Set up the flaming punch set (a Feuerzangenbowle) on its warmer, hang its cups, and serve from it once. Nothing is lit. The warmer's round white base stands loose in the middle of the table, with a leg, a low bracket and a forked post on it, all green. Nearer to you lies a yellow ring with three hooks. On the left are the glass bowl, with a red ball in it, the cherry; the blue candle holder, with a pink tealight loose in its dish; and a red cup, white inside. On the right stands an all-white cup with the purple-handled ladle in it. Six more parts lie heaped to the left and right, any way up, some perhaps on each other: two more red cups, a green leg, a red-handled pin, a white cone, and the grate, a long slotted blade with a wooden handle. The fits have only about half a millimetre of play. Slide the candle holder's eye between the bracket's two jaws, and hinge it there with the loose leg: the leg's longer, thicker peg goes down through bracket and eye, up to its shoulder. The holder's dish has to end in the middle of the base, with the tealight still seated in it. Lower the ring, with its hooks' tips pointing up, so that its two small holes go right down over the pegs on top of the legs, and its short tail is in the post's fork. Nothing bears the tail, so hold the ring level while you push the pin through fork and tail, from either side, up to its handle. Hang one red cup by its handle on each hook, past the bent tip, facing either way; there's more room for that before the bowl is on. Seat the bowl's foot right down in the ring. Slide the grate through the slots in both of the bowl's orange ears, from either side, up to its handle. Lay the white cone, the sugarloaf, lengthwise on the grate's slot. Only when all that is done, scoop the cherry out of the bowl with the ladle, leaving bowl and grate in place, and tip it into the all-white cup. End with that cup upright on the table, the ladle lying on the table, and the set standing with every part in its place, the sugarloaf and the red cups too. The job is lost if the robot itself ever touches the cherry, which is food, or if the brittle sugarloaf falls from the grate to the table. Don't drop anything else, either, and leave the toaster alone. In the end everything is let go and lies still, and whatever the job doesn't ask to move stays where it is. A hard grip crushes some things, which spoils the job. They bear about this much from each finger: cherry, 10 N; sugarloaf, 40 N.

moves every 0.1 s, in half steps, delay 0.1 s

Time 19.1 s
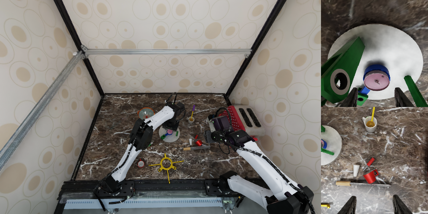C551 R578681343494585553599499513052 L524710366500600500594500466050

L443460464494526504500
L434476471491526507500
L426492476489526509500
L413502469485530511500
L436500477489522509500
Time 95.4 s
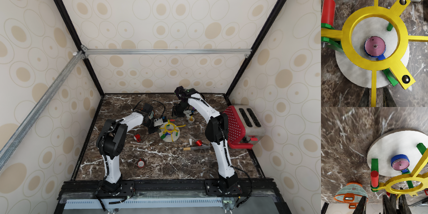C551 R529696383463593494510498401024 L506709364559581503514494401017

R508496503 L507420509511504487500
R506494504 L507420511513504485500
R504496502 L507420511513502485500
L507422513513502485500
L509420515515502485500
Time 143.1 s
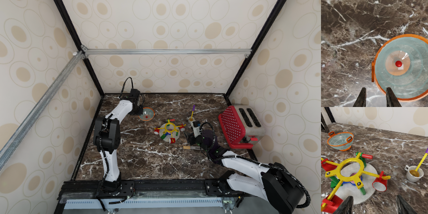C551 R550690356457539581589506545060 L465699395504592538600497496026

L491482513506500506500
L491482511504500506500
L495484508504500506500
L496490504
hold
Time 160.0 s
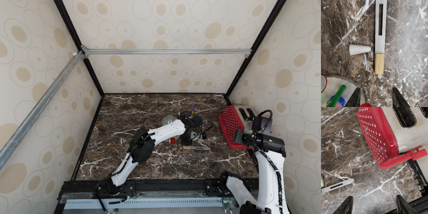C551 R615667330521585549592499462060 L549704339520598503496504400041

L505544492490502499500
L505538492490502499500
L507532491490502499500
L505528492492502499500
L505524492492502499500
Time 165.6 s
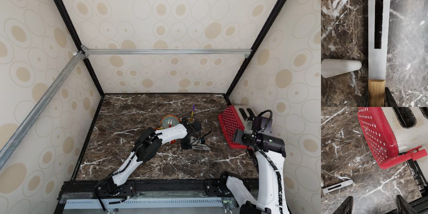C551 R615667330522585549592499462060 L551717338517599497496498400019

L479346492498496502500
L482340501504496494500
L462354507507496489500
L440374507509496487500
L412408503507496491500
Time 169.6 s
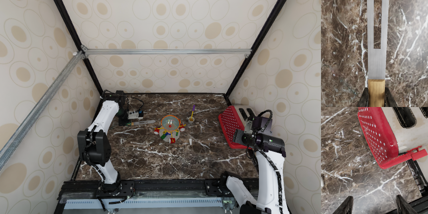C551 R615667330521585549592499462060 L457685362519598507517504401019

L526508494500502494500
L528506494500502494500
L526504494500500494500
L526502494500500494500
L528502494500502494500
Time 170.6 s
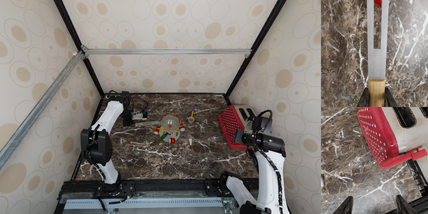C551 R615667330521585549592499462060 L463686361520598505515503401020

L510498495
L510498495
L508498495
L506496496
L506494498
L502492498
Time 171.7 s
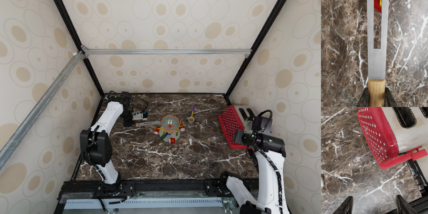C551 R615667330521585549592499462060 L465686361523597506515503401020

hold
L502502500
L504502502
L506502502500502500500
L506502502
L506502504500504500500
L506502504
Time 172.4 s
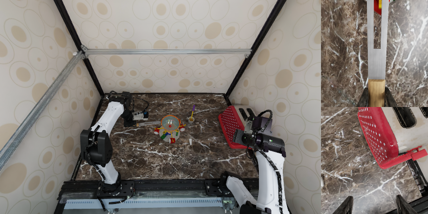C551 R615667330521585549592499462060 L466686361523597506514503401020

L506502504
L506504506
L504504506498502500500
L504506506
L504508506
L504510506496502500500
L505510508
L505512508
L509512509
L511510511496504500500
L513508511
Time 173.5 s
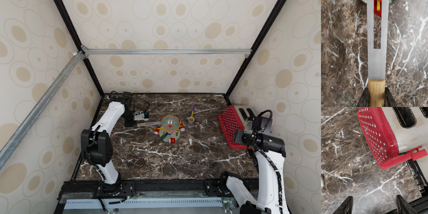C551 R615667330521585549592499462060 L467687361523597505513502401020

L513504513498504500500
L507502513
L505502512
L503504510
L503504510
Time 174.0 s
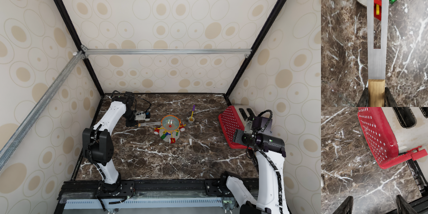C551 R615667330521585549592499462060 L468687361523597505511502401020

L503504510
L503504510
L500504506
hold
hold
hold
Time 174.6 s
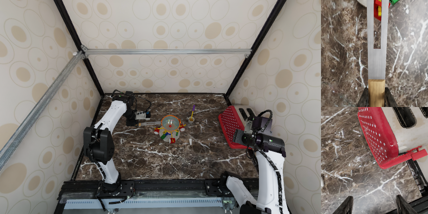C551 R615667330521585549592499462060 L469687362523597504511502401020

L508500501
L516498505
L525498506
L527498506
L528496504
L530496504
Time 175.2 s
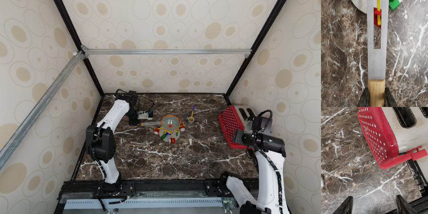C551 R615667330521585549592499462060 L473687363524597503509501400020

L533496505
L533496505502496504500
L533496505502496504500
L533494507502494504500
L531496508502496504500
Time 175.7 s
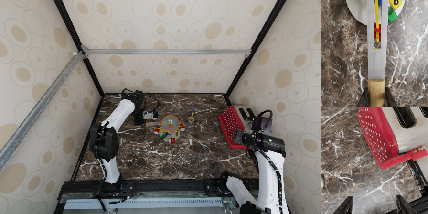C551 R615667330521585549592499462060 L481687363523597502509500400020

L531494508502496504500
L531494508502496504500
L533494509502496504500
L531496510504496504500
L527496508
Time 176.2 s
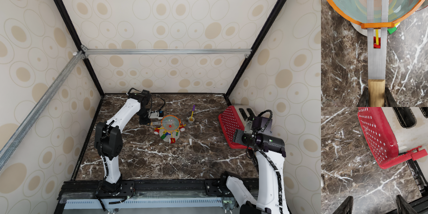C551 R615667330521585549592499462060 L488687364522597502509500400020

L515496507504496502500
L513498509
L513498509
L515500509504496500500
L517500509
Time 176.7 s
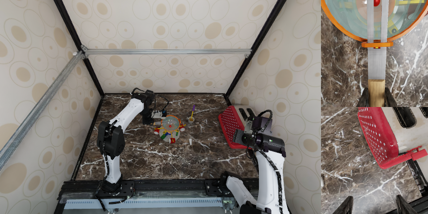C551 R615667330521585549592499462060 L492687364522598502509500400020

L517500509504498498500
L517502509
L511502509
L509500509
L505502508
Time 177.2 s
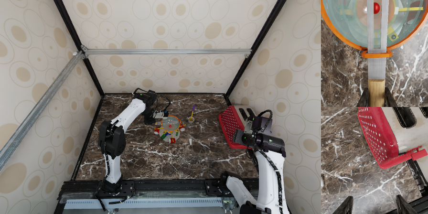C551 R615667330521585549592499462060 L495687364523597503509501400020

L505500508
L504500506
L504500506
L502500506
L502502506
L500502504
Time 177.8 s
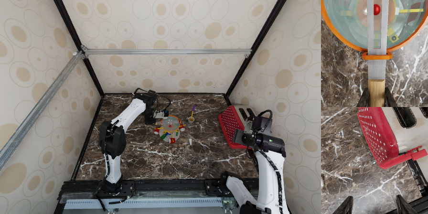C551 R615667330521585549592499462060 L495687365523597503509501400020

hold
hold
hold
hold
hold
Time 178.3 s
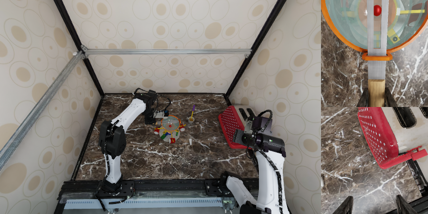C551 R615667330521585549592499462060 L496687365523597503510501400020

hold
L500502500
L502502500
L504502502500502502500
L506502502
L508502503
L510502503500504502500
L508502501
L506500502
L502500500500502502500
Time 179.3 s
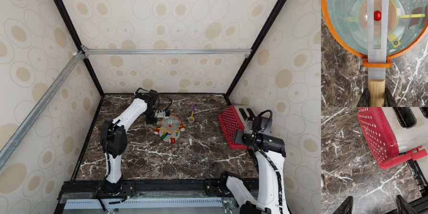C551 R615667330521585549592499462060 L497687366523597504508502400020

L502498500
L502498500502502500500
hold
L504498500
L504498500
L506500502
L506502502
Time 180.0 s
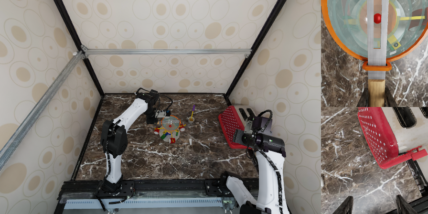C551 R615667330521585549592499462060 L498687366524597504508502400020

L504502502
L504502500
L504502500
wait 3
L508500501500504500509
L512498501500504498500
L514498501
L514498501
L514498501
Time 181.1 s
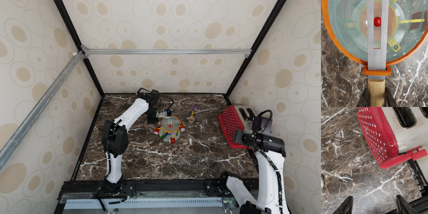C551 R615667330521585549592499462060 L500687366524597504507502400020

L516498501
L518500501
L518498501
L516498501
L512500501
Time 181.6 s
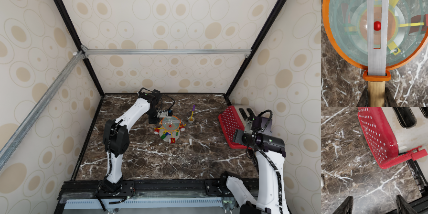C551 R615667330521585549592499462060 L502687366524597504507503400020

L510500499
L508498499
L508498499
L508498499
L508500499
L508500499
L508500499
L508500499
L508500499
L506500502
L506500502
R483512509502506500482 L502500502
R465526519506510502482 L496500502500500500500
R448540524504506502490 L496500502500500500514
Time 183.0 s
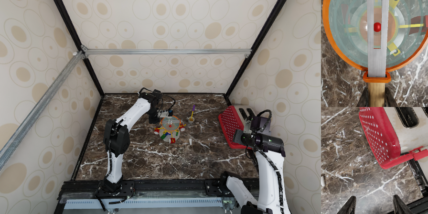C551 R613668331520585549593499463048 L502687366523597504507502400020

R448544524502506502500 L496500502500500500514
R450538524504502502500 L490498501500498502508
R448538526504500502500 L473484492496496506500
R446540526502498500500 L467474483493496509500
R444542529502496500500 L464468477491498509500
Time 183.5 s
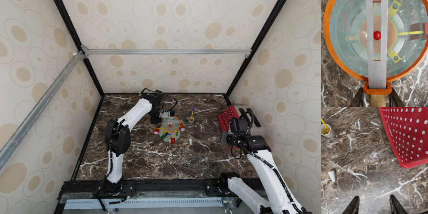C551 R600677334514586550595501470043 L505688367526597504505503400033

R442544529500494500500 L467462485495496508500
R442546527500494500500 L469458494496496506500
R442542529500492502500 L474454504502496504500
R440544527500492500500 L474470502
R438546525500490500500 L471492494494498506500
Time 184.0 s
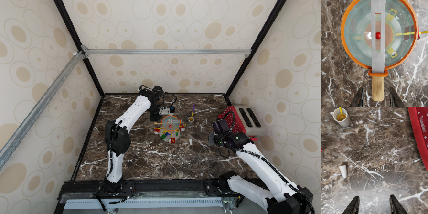C551 R584688338507588547598502482043 L505679367527596506505505400033

R440544523500490500500 L471504490493498509500
R442546523498492500500 L473504494495498508500
R442550523498492498500 L476502496496498506500
R445548520498492498500 L476502496496498506500
R451544518498492498500 L480502498496498506500
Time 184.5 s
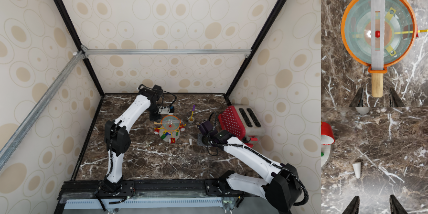C551 R571698341502590543600501492043 L504679367526596505506503400033

R461536517 L484500497
R467532515500496498500 L492500499
R473528512 L496500500
R485522509 L498500502
R491520509500500496500
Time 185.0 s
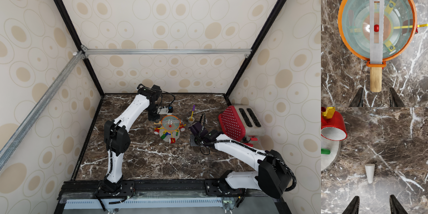C551 R562705343500591541600501497043 L501679366524597503507502400033

R494518506
R496522506
R496522504
R498522504500500496500
R498524504498500494500
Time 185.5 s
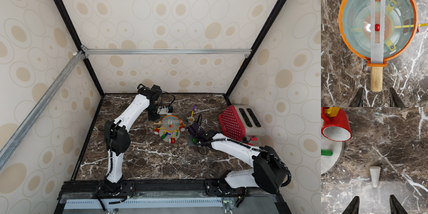C551 R560707344500591541600501498043 L501679366523597504507502400033

R502520502498500494500
R502516502
R504508500
R504508500
R506508498
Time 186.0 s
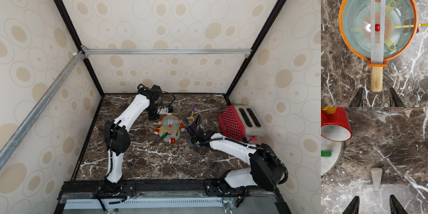C551 R559709345500591540600501498043 L501679367523597504507502400033

R506508498
R506508498
R506506500
R506504500
R504502500
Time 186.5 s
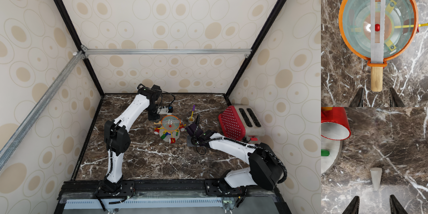C551 R559710345501592540600500498043 L501679367523597504507502400033

hold
hold
hold
hold
R499516512502498502500
R498528522
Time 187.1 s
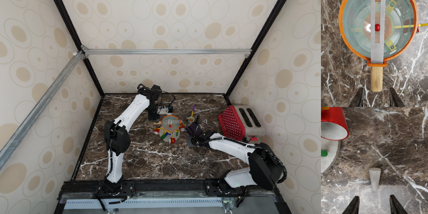C551 R560710345502592540600499498043 L501679367523597504507502400033

R496532526504498504500
R496528526504498504500
R494520525506498506500
R494516523
R495516518502498504500
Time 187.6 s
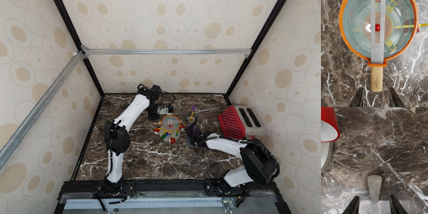C551 R560716347502591541600498498043 L501679367523597504507502400033

R497514514
R499514512500500502500
R501516508498500502500
R501514508
R500508506
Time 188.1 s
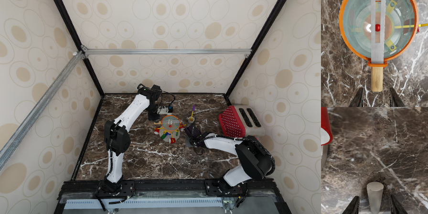C551 R560720349503591541600498498043 L501679367523597504507502400033

R500504504
R498500504
hold
R498500504
hold
hold
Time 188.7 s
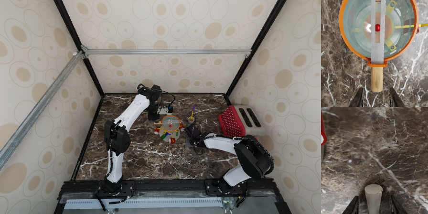C551 R560721349503591541600498498043 L501679367523597504507502400033

hold
hold
hold
hold
hold
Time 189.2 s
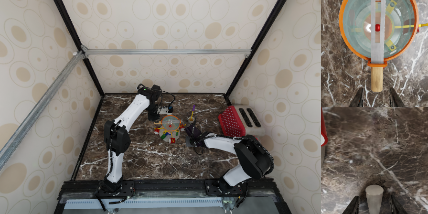C551 R560721350501591540600499499043 L501679367523597504507502400033

hold
R500498502500500498495
R500498502500500498495
R500498502500500498494
R500496502500500500494
R500496502502500500494
